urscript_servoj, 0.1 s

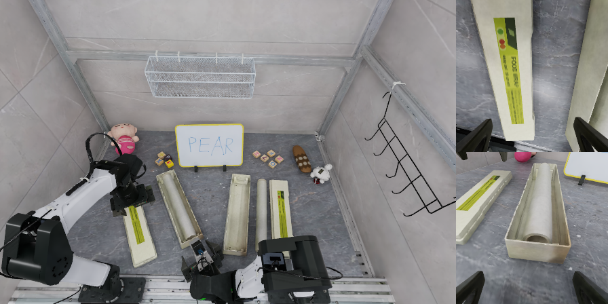R joints 93 102 27 38 51 32, 112 41 52, 75 53 -39, 57 -82 -1, 92. L joints -11 83 61 -66 -1 -37, 245 259 107, 2 -1 -100, 44 -90 1, 93. Camera -119 -53 869, 64 -2 -77, 0 -100 2
servoj([1.6287, 1.7805, 0.4708, 0.6565, 0.8979, 0.5515]) # right
rq_move(3) # right
servoj([-0.1859, 1.4512, 1.0718, -1.1594, -0.0090, -0.6426]) # left
rq_move(1) # left

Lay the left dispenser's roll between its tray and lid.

servoj([1.6276, 1.7971, 0.4605, 0.6552, 0.8819, 0.5553]) # right
rq_move(0) # right
servoj([-0.3170, 1.5142, 1.1309, -1.1156, 0.0062, -0.7970]) # left
rq_move(0) # left
